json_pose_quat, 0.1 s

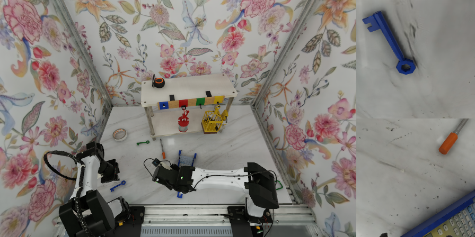R 170 84 111, 52 26 -81, 72 -64 25, 45. L 162 349 91, 7 -19 -98, 98 18 3, 36. Camera -110 31 878, 64 1 -77, 0 -100 -1
{"right": {"position": [0.170, 0.084, 0.111], "rotation": [0.003, -0.853, -0.422, -0.306], "gripper": 0.045}, "left": {"position": [0.162, 0.349, 0.091], "rotation": [0.086, 0.638, 0.764, -0.050], "gripper": 0.036}}

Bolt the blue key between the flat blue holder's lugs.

{"right": {"position": [0.207, 0.103, 0.097], "rotation": [0.034, -0.889, -0.282, -0.360], "gripper": 0.044}, "left": {"position": [0.143, 0.372, 0.083], "rotation": [0.110, 0.562, 0.818, -0.063]}}
